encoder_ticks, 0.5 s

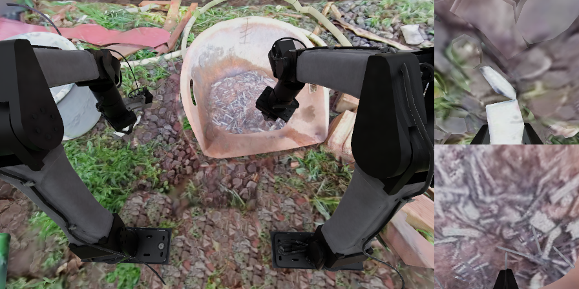R joints 11 118 77 -45 -3 44, 372 -142 29, 5 7 -100, -55 -83 -9, 1. L joints 10 120 76 -51 -6 53, 334 313 13, -13 11 -99, -69 -72 1, 32. Camera 55 4 598, 36 2 -93, 3 -100 -1
2175,3387,2918,1542,2016,2554,1,2160,3414,2908,1468,1975,2652,32

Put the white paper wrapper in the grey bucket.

2173,3355,2940,1489,2015,2551,0,2132,3377,2891,1447,1963,2622,0
